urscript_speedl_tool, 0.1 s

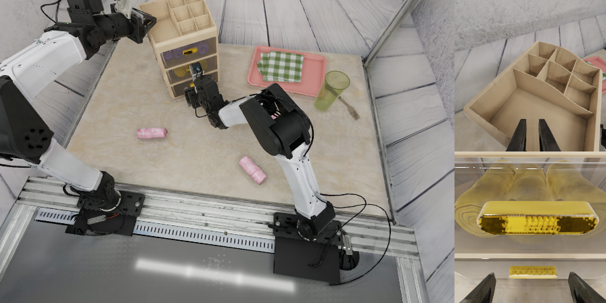R -113 647 575, -39 38 84, 91 -1 42, 78. L -226 418 624, 55 35 76, 81 2 -59, 13. Camera 708, 0 91 42, 100 0 0

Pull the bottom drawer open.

speedl(in_tool([0.001, -0.005, 0.013, 0.00, 0.00, 0.00]), a=5) # right
rq_move(61) # right
speedl(in_tool([0.000, 0.000, 0.000, 0.00, 0.00, 0.00]), a=5) # left
rq_move(222) # left
